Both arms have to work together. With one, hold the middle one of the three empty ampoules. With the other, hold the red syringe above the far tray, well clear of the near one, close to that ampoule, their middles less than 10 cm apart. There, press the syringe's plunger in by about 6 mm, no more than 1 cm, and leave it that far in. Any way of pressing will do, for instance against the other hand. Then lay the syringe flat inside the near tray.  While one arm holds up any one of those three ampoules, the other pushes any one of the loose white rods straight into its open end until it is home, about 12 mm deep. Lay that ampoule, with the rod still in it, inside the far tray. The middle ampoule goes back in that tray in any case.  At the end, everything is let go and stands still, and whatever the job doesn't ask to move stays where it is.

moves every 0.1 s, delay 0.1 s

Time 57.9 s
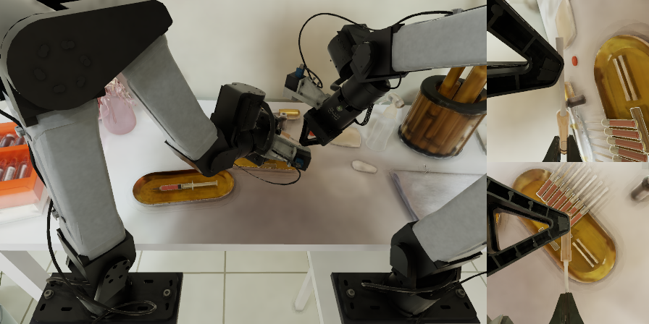C544 R533599367462589525568509573002 L523600378556540573472592471008

R492500509
R492499510
R494498508
R495498507
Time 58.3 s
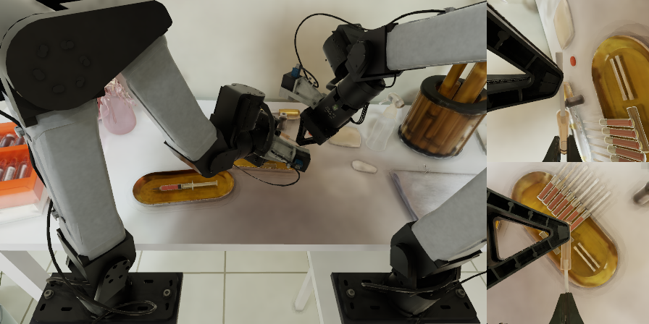C544 R532599368461589525568509573002 L523601377556540572471591471008

R498499505
R498499505
R498499505
R498499505
R498499505
R499499504
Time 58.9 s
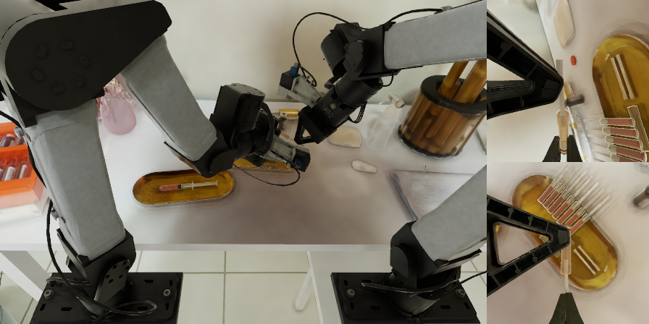C544 R531599368461589525568509573002 L522601378556540573471591471008

R499499504 L502499500
R500499503 L502499499
R500499502 L503499499
R501499502 L503499498
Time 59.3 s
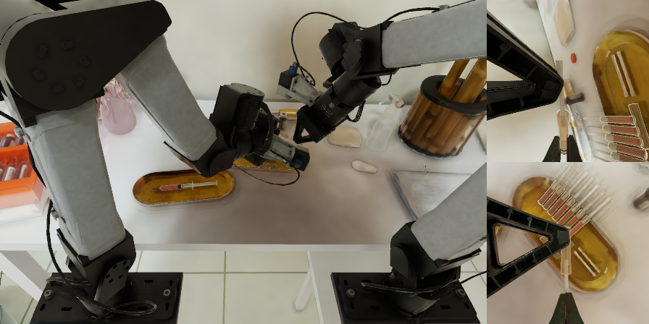C544 R530599369461589524568510573002 L522601378555540573472591471008

R501499502 L503499499
R501499502 L503500498
L503499499
L503500499
R500499501501500500516 L503500499
R500499501501500500516 L503499499
R500499500501500500511 L502500499
R500501496 L496500504
R500501496 L494501506501496501493
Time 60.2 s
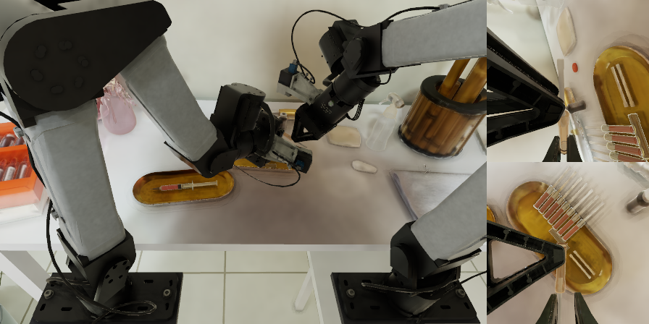C544 R531599370462589527568507572017 L524600376559540570472592472008

R500501496 L494501506501496501493
R502495494 L494501505501496501493
R505489493 L495501505501496501493
R514477495500500501507 L496501504500497501493
R521465501503499502507 L497502503
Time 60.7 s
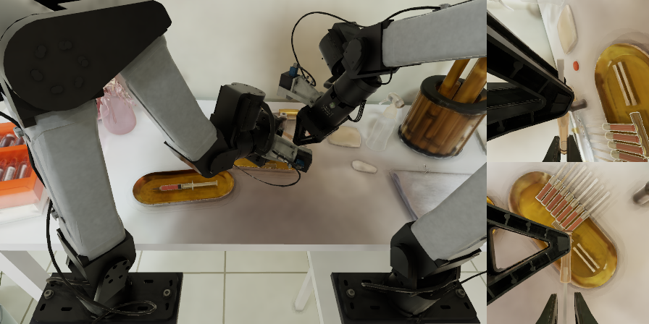C544 R532599367464590523569510572019 L524600377558539571472592472008

R522462505505499502500 L498502501
R524464504507498503519
R527467501508498503519
R527470500508499503509
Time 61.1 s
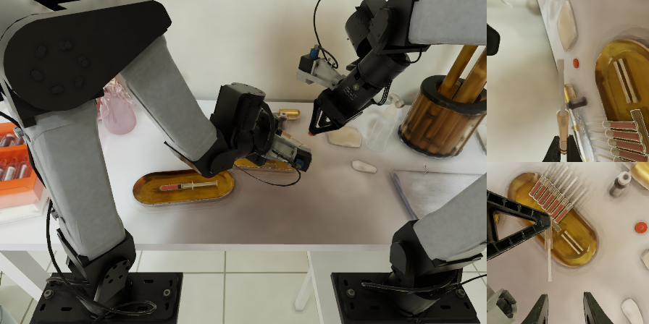C544 R541590368465590524571509569037 L523600377557539572472592472008

R527469500509499503517 L499501500495497502493
R529469499509499503517 L498501499490495504493
R528471499508498502509 L499493501491493503493
R528470499509498502518 L502483503492492500493
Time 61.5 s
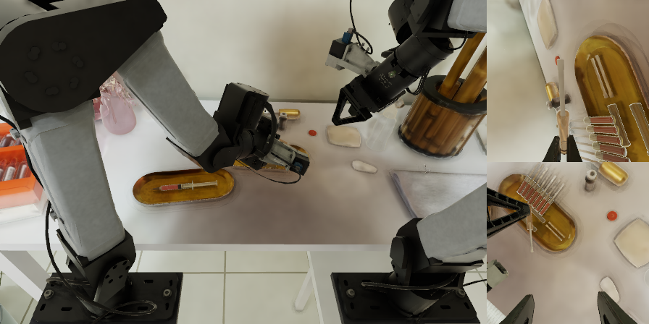C544 R552582368465589530575507566058 L521604376552550569466586462008

R529470499509498502517 L503484502491491500493
R527471499509498502508 L502487501491491500493
R527470499510497502517 L502486502491491500493
R528469498510497502517 L501487502490490500493
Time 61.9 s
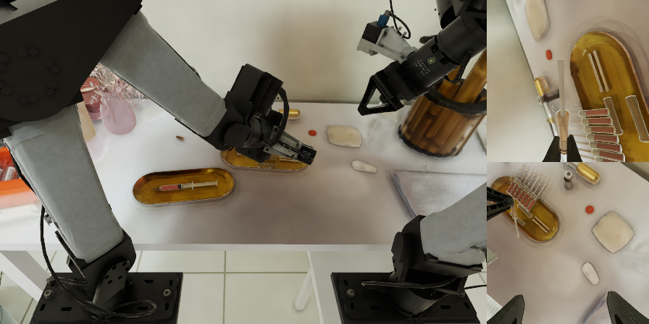C544 R563574367466587535577504564079 L520603376542562566464578449008

R527471499509497502508 L502486502491491500493
R515481501508496501500 L503486502490490500493
R503491502505495502500 L502488501487489502493
R497497501503496502500 L503491501485487503493
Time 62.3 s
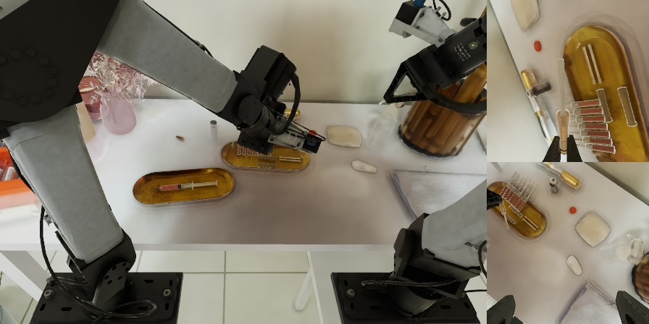C544 R572567367466584542578500563091 L519601376531574560465567435008

R498498501502497502500 L504496501484487503493
R498498501501498502500 L503503500483486504493
R498498501501498502500 L502506500482486505493
R498498501 L502507501482486505493
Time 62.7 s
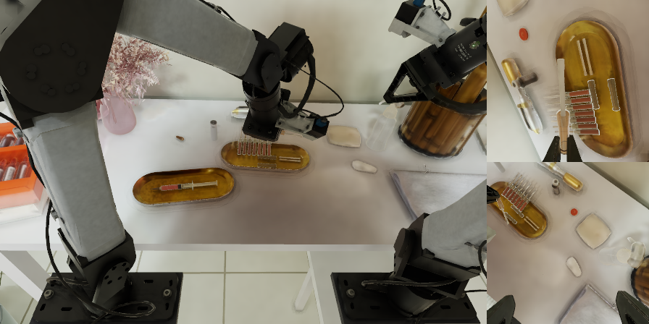C544 R572567367465584542576499565091 L518599375518586547470550419008

R499498500 L502508501483486505493
L501511500482486505493
L500514500482486505493
L500517500481486504493
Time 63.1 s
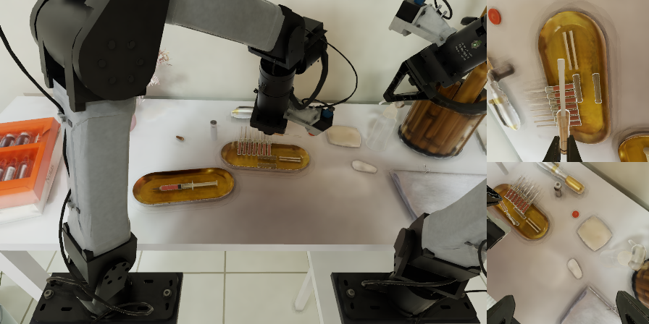C544 R571566367464583542575500566091 L517600374502595531477530408008

L500518499480486504493
L501519499480485504493
L502520499480485504493
L503525499486489501493
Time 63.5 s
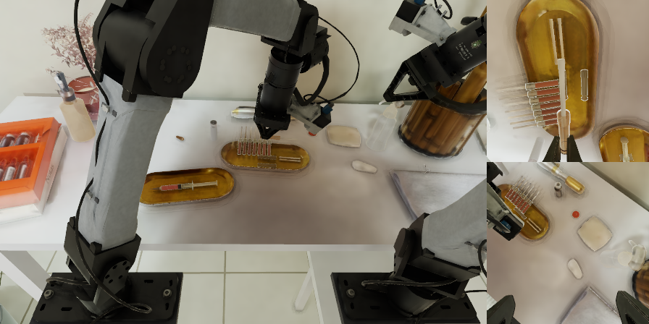C544 R571566367463583542575500566091 L515603374490599511488510401008

L503527498492493499493
L501526496495496499493
L499522494495498499493
L496524491494498501493
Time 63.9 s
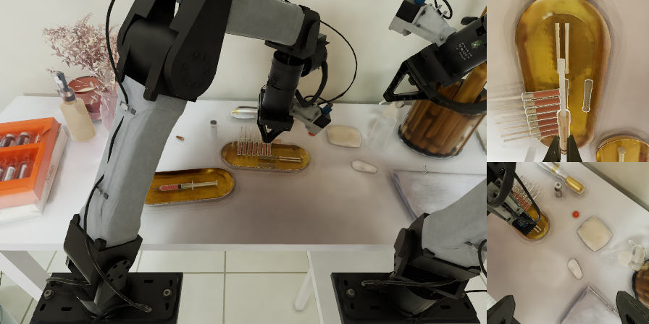C544 R571566367463583542575500566091 L517607375490599506494505400008

L496525492494499501493
L496525492494499501493
L495526492494499502493
L495526491494499502493
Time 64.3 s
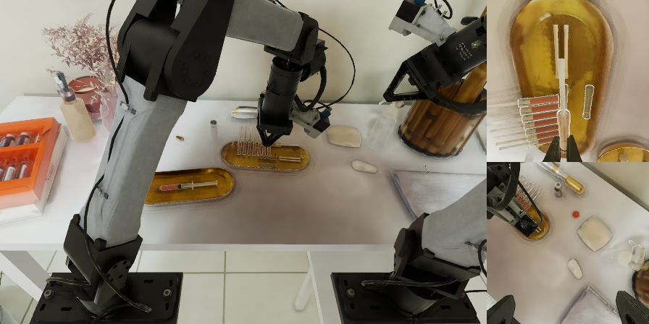C544 R571566367463583542575500566091 L517609375491599506495505400008

L495526492494499502493
L495524492494499502493
L495521492494499502493
L495519492494499501493
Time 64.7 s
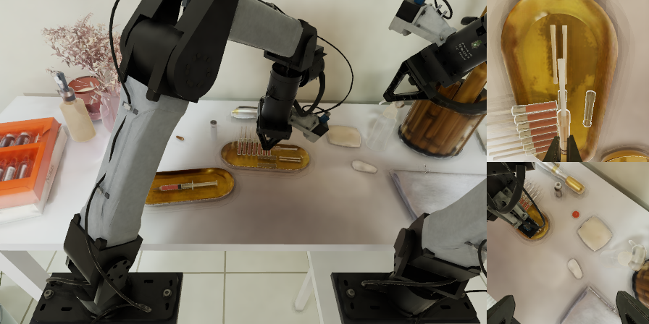C544 R571566367463583542575500566091 L517612375491599505495505400008

L495517492494499501493
L495517492494499501493
L495516492494499501493
L495516492494499502493
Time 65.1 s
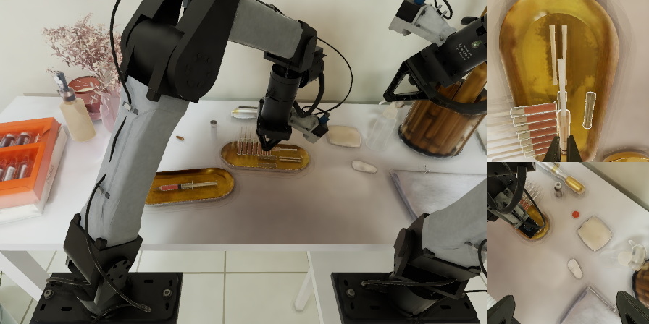C544 R571566367463583542575500566091 L517613375491599505495504400008

L496514493495499501493
L498509495
L499503497
hold
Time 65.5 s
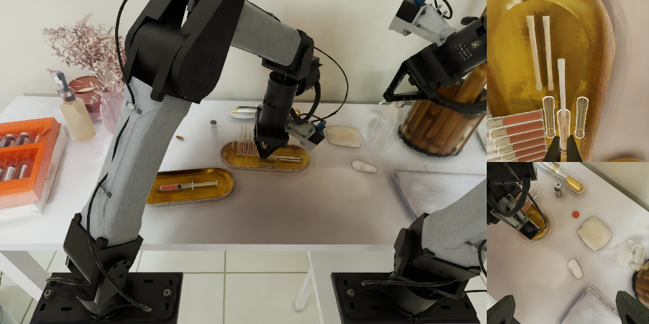C544 R571566367463583542575500566091 L515617373489599500495499400008

hold
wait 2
L500503500500500501493
L499505500
L499506499499500502493
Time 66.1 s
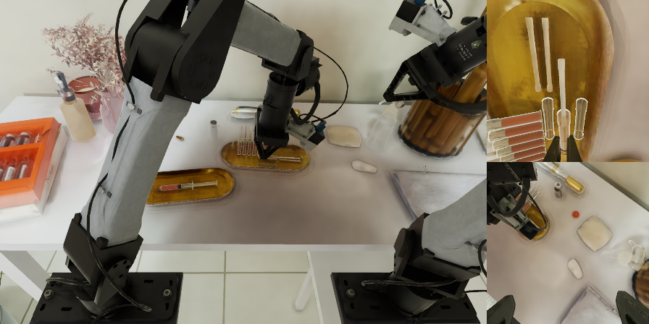C544 R571566367463583542575500566091 L515617373490599500496499400008

L498508498
L498509498498500503493
L498507498
L499504499
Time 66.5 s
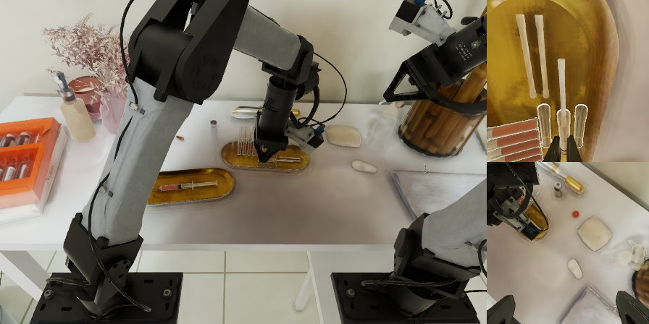C544 R571566367463583542575500566091 L515619372488599498496497400008

hold
hold
hold
L500500500500500501514
hold
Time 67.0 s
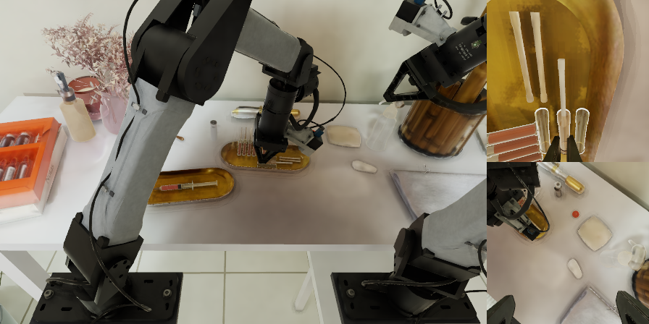C544 R571566367464583542575500566091 L515620372488599497496497400009

hold
L501499502501500500491
L501498502501501500491
L501498502501501500495
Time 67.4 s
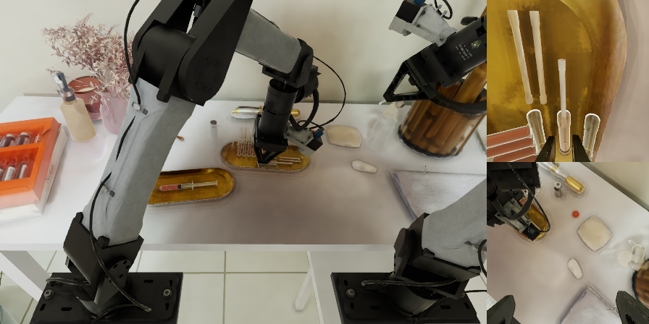C544 R571566367464583542575500566091 L515620372488599497496497400014

L501498502
L501498502
L501498502
L502495502502500499500
L503492503
L503485504503500497500
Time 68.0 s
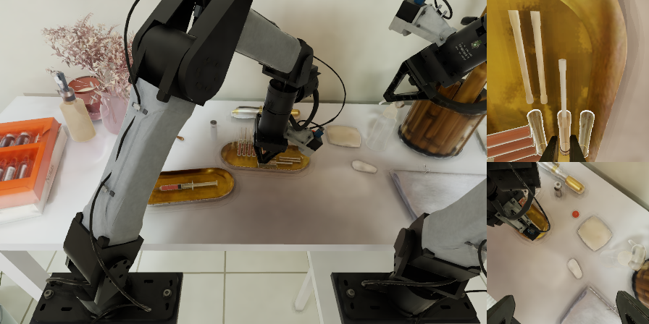C544 R571566367464583542575500566091 L515620372488599497496497400012

L504479505505500496500
L505471505506500494500
L506461507509500493500
L503440504511500493514
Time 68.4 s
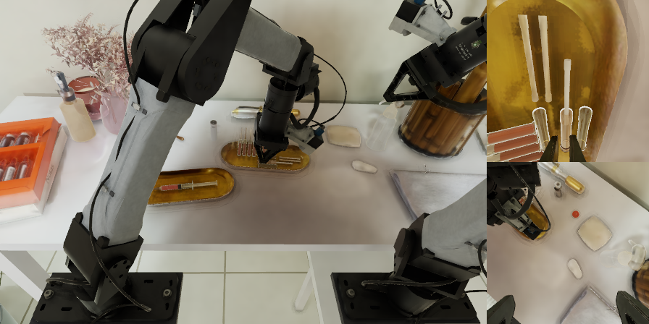C544 R571566367464583542575500566091 L515619373489599499496498400012

L499424501512500494514
L491416496518500495525
L487416492524500495519
L475423482525500497527
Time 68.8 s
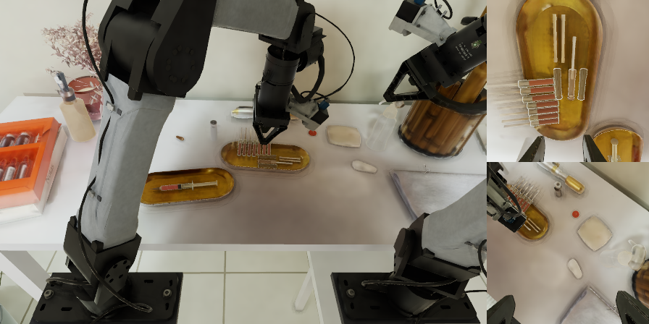C544 R571566367464583542575500566091 L514599373493599511496510401039

L464434474523500500518
L454447472519499502524
L449453471517499502516
L445458470515499502523
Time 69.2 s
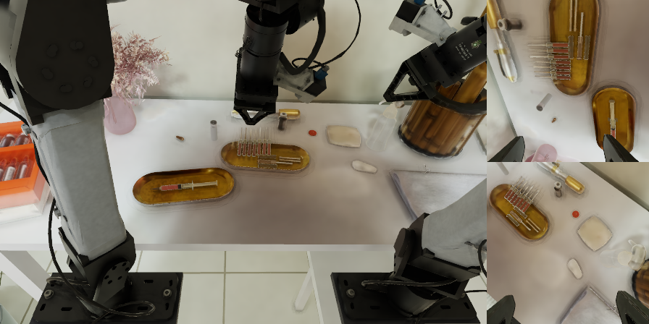C544 R571566367464583542575500566091 L504578366495594533496533406072

L444460469515499501516
L460474479510500501508
L477488489506501502500
L489501497502500503500
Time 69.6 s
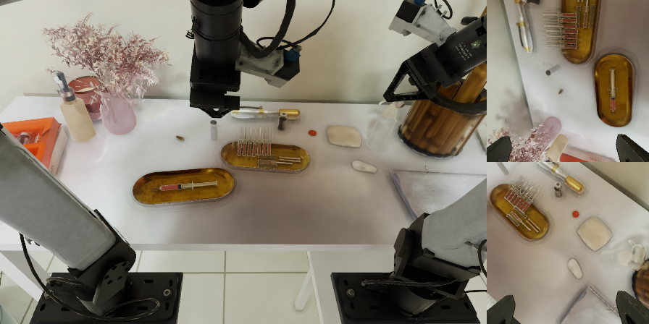C544 R571566367464583542575500566091 L491565358497589546497546411091

L491506497500500504500
L493505497
L493505497
L495502498
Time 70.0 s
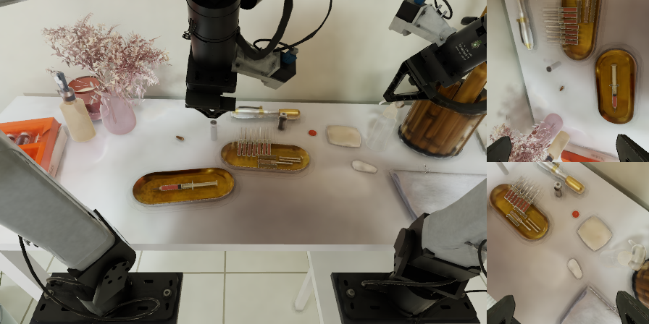C544 R571566367464583542575500566091 L490566357495588547496547412091

L496499499
L497498499
L498498499
hold
